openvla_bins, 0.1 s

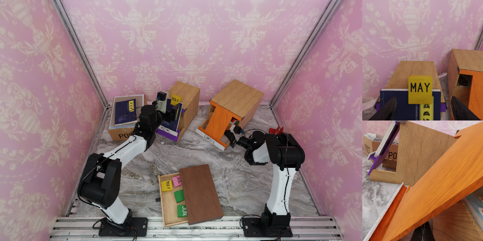R 241 62 980, -78 -45 44, 60 -75 29, 0. L -49 -84 849, 47 -64 61, 88 36 -30, 72. Camera 885, 0 -63 -77

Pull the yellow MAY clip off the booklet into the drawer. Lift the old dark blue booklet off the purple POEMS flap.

133 133 121 126 128 129 36 128 128 128 128 128 128 203
